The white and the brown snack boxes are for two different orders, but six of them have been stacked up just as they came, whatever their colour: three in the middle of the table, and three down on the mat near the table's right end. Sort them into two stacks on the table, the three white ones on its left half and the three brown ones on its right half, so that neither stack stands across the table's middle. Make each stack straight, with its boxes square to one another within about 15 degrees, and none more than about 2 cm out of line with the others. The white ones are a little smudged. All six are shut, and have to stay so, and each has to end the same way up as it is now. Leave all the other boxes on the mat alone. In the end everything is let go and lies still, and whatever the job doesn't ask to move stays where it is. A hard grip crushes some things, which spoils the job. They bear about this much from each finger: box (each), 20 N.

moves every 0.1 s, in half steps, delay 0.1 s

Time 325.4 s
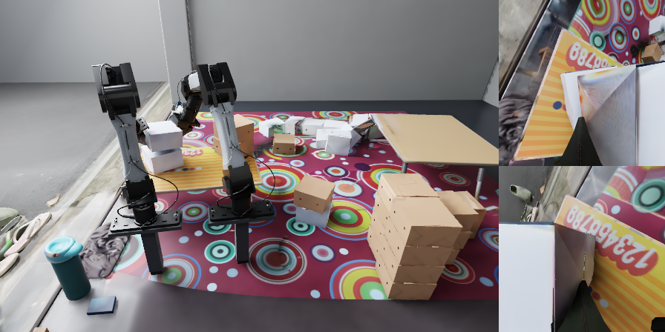C530 R430634542453588501573538557000 L403632525520587546583460539000

R449526461489486510500 L537530493500508478500
R450528462489486510500 L535530494500508478500
R451528460489486510500 L536528491500508478500
R453522461490488512500 L537522493503508479500
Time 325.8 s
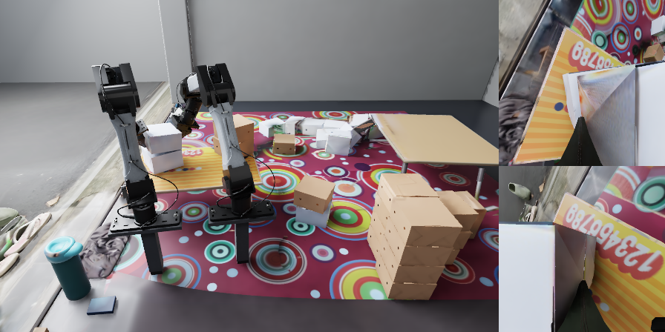C530 R429637543453588500572538557000 L402635525520587545583460540000

R455516460490488512500 L539518494503508479500
R456514462490488512500 L541514493503508479500
R456512462490488512500 L541512493503508479500
R456512462490488512500 L541512493503510479500
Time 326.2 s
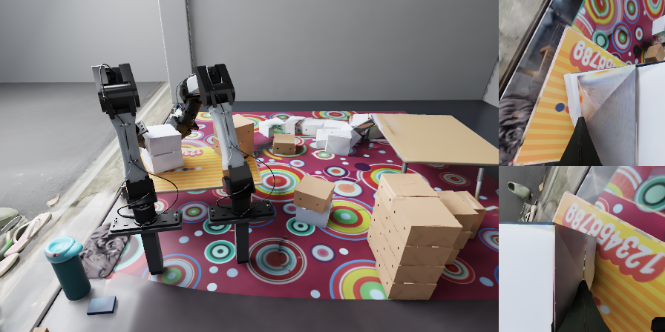C530 R429638542453588500572538558000 L401636525520587545583460540000

R456512462490488512500 L539512494503510479500
R456512462490488512500 L539512494503510479500
R456512462490488512500 L542512495503508479500
R482504478496496506500 L520522486496506487500
R504496496502504504500 L495532476491502496500
R521490505506508499500 L481538471487500502500
R525468519510504502500 L471510474493500504500
R529448530513502504500 L464480478497498504500
R530414532513502504500 L458440483503498505500
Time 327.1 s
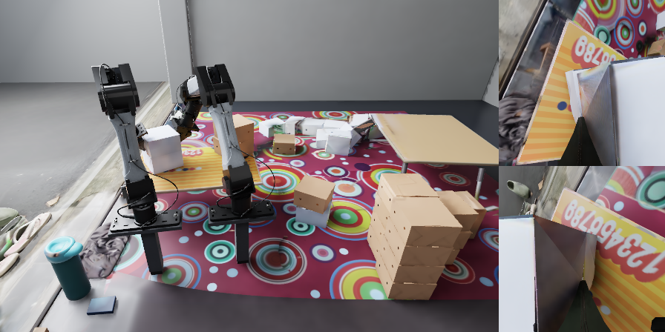C530 R429639541453588499572539557000 L401637523520588542584462540000

R525382537518500504500 L460404491508498507500
R530370528521500505500 L488394490508496507500
R540372518521500505500 L513394489510496506500
R562392512518502504500 L538414490506496504500
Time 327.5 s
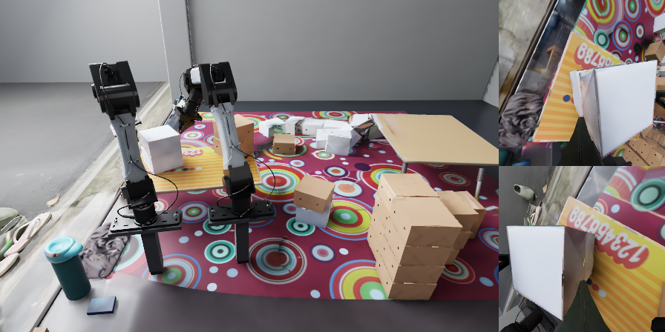C530 R433626543452588498572540556000 L398625521519589542584463540000

R576406513520502504500 L553432494504496503500
R584422512519502502500 L558444496
R588436510520506504500 L556458501499496503500
R589446509522510504500 L555466508500500504500
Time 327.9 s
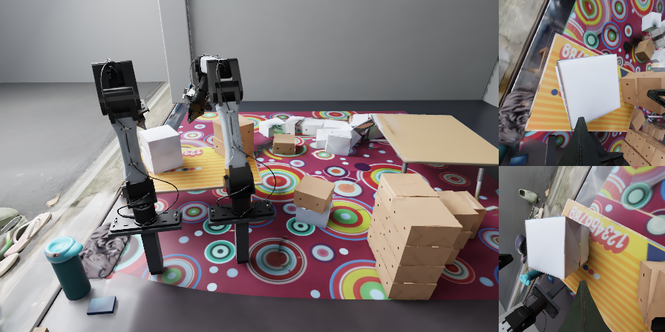C530 R445615543451587500573541555000 L408614522520588543586463536000

R590456502522512504500 L555474513499504503500
R593470498520512504500 L557482512499504503500
R593478498519512502500 L557490516499504503500
R594482500519514502500 L560500517496504502500
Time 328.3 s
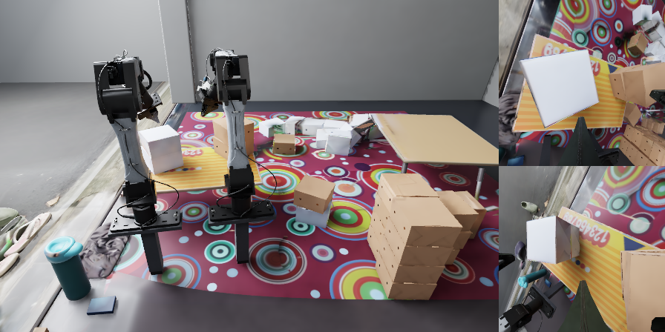C530 R459609543448585511576540552000 L421609525523587543588463529000

R570484501516510501500 L537504515
R571484498518510500500 L538508517496500502500
R577488497518510500500 L546508520497502504500
R591488495518514500500 L559504524499508503500
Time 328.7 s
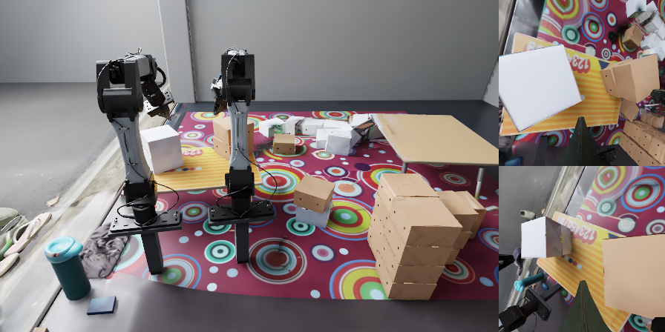C530 R471608543448583519579539548000 L431608527525588541590463523000

R572488496517510498500 L541506520
R570490492517508498500 L538508519499502503500
R575494489518510500500 L547510519499502503500
R590496488520514499500 L562510521499506503500
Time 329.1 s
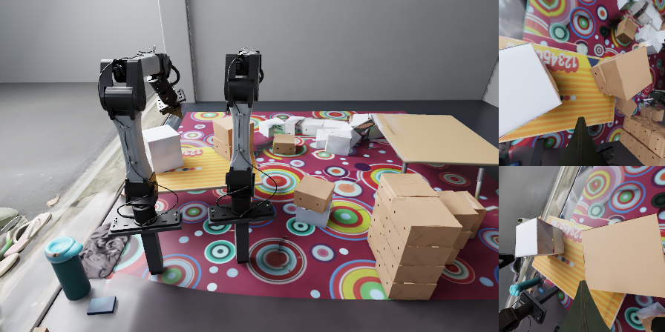C530 R483607543448581527582538544000 L442607530528587540592463516000

R571494489517510498500 L543512514
R565496487517508498500 L540514513497502504500
R571498485517510498500 L546514515500502504500
R587502481519512497500 L562516516500506504500
